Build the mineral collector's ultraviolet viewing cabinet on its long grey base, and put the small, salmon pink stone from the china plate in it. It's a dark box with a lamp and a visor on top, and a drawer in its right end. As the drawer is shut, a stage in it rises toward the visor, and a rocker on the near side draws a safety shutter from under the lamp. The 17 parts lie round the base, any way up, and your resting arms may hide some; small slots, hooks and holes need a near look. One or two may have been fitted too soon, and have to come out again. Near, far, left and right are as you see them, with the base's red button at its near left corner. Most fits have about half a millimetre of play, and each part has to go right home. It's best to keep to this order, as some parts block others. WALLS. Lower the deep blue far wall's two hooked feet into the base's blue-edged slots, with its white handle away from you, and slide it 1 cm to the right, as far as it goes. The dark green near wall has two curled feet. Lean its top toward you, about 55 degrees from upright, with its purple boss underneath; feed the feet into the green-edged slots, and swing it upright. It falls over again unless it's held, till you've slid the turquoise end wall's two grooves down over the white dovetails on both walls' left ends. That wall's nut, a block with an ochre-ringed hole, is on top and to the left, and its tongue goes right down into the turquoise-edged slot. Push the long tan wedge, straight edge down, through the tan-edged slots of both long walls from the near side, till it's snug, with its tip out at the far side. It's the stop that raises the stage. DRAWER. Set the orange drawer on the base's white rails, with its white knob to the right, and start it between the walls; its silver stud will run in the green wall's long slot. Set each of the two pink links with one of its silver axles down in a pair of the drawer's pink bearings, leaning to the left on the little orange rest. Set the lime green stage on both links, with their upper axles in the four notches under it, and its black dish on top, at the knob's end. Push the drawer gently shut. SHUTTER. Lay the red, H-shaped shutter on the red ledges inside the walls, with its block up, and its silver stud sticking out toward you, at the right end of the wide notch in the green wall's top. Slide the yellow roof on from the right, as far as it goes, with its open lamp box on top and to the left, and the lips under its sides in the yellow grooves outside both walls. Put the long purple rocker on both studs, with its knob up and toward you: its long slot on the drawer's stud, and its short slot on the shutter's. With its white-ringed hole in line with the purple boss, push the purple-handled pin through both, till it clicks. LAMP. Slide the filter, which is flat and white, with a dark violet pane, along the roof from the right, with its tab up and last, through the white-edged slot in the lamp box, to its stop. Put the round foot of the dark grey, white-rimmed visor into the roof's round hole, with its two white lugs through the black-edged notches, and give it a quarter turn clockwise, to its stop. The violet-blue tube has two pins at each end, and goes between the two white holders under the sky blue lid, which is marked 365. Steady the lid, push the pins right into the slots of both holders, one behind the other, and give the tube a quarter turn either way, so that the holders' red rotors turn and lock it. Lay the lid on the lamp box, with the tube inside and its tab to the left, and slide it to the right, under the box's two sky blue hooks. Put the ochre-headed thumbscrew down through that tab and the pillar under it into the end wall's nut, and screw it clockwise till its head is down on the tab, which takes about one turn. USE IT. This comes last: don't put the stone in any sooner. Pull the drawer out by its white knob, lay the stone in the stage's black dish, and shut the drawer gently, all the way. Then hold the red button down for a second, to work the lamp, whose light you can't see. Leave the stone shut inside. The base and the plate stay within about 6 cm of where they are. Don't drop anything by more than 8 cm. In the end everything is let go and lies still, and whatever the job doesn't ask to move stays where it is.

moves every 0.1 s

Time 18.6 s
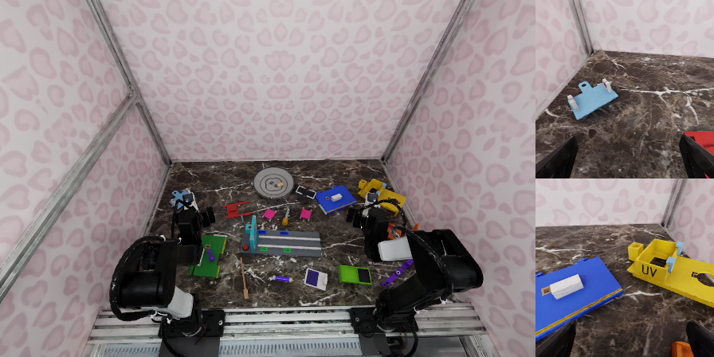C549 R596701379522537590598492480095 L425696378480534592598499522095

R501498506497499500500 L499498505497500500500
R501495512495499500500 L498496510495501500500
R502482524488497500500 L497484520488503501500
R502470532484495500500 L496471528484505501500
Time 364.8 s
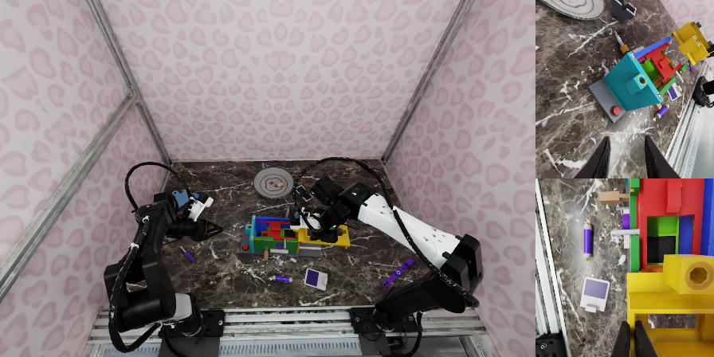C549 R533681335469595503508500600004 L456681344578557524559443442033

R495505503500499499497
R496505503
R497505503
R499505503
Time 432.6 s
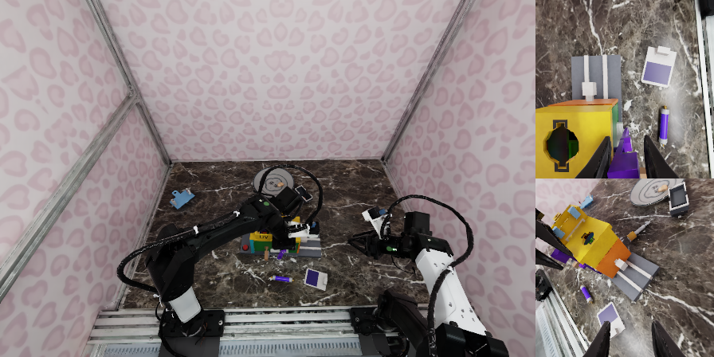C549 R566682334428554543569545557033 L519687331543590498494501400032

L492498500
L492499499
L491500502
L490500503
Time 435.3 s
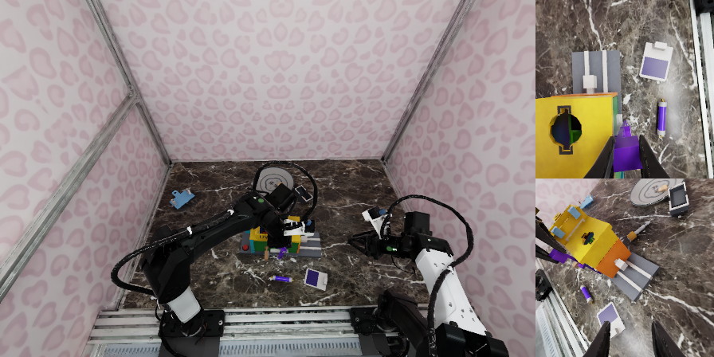C549 R566682335428554543569545557033 L515685332543590497493499400023

L501502501
L501502501
L500502501
L500502501
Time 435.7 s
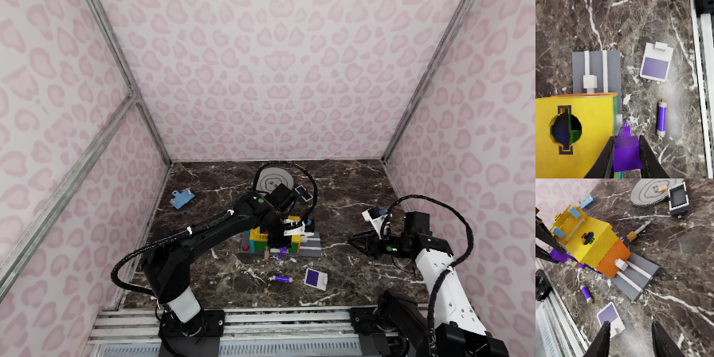C549 R566682335428554543569545557033 L515685332544590497494499400023

L500502501
L500502501
hold
hold
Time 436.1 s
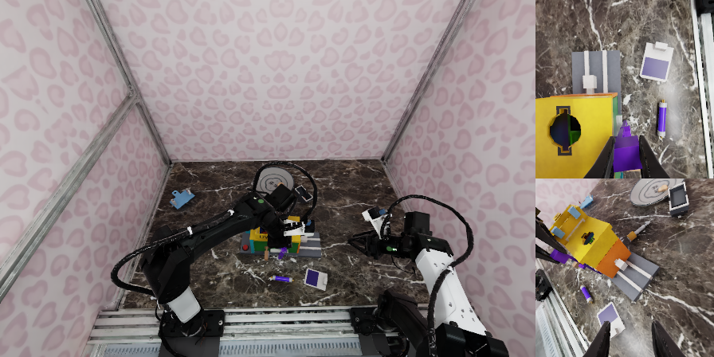C549 R566682335428554543569545557033 L515685332544590497494499400023

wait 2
L501500498
L502499495
L501499492500499500490
L500498490
L493501485498499503490
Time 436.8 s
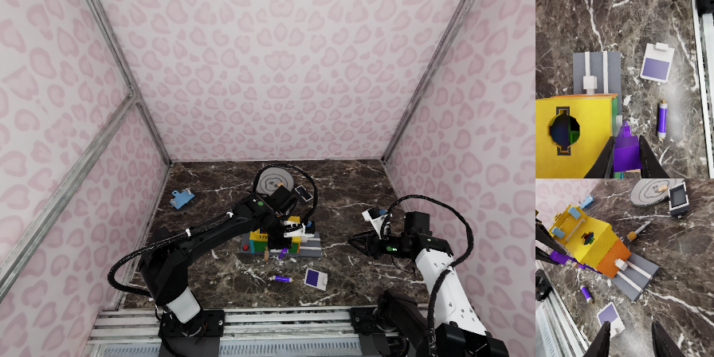C549 R566682335428554543569545557033 L516685331544590499494502400023

L487504481497500507490
L486506482496500508490
L486508485495501514490
L486509487495501519490
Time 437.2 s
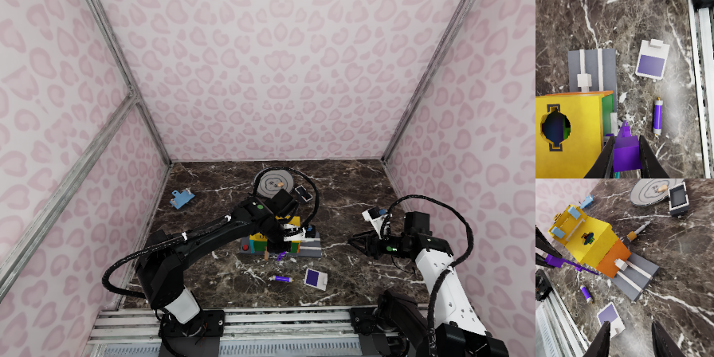C549 R566682335428554543569545557033 L514685328540591499493502400023

L489507489495502524490
L492508491495503526490
L489510490494503528490
L485511489494503529490
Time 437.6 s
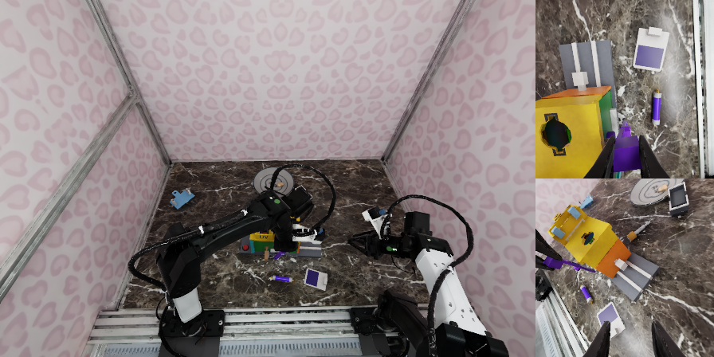C549 R566682335428554543569545557033 L517684328524597499488501401023

L487510490494503527490
L489509491495502523490
L490508491495502519490
L489508491495501516490
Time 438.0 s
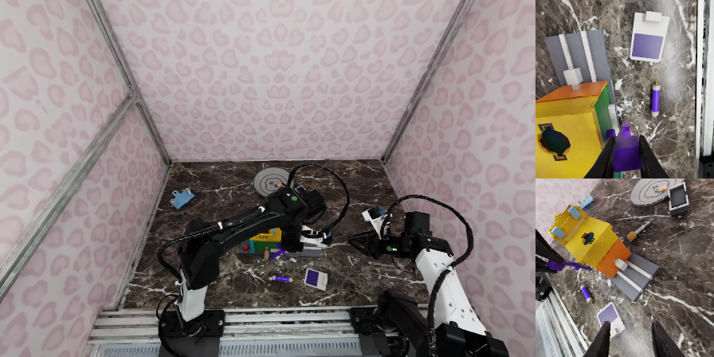C549 R566682335428554543569545557033 L518685328511599498485499401023

L492507493496501513490
L494507494496500511490
L497507495496500510490
L496506495496500508490
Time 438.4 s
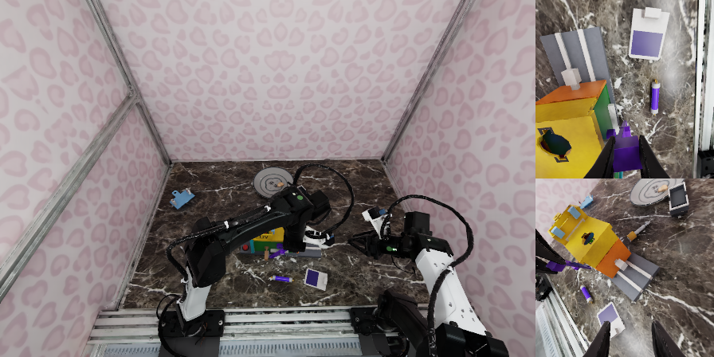C549 R566682335428554543569545557033 L519685328505600497484498401023

L495506495496500508490
L493506494496500507490
L494506495497500507490
L494507495497500506490
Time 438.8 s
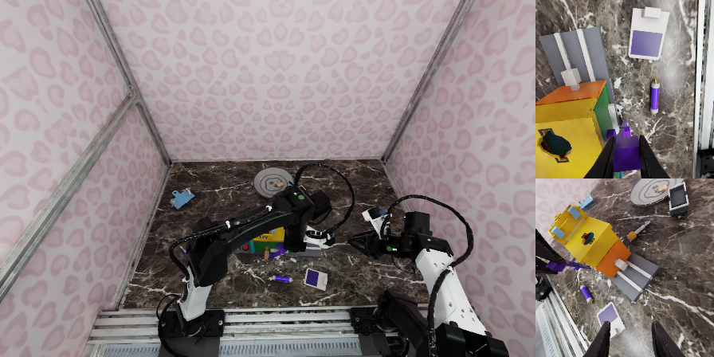C549 R566682335428554543569545557033 L519685328505600497484498401023

L494507495497500506490
L494506495497499506490
L494505495497499505490
L493503496497499504490
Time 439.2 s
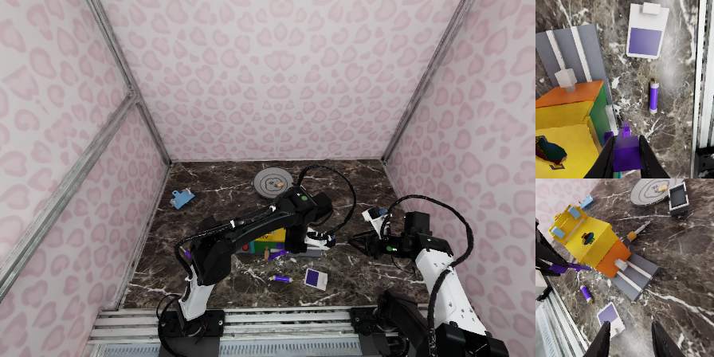C549 R566682335428554543569545557033 L519687327501600495484496401023

L494500496498500503490
L496498497
L499498499
hold
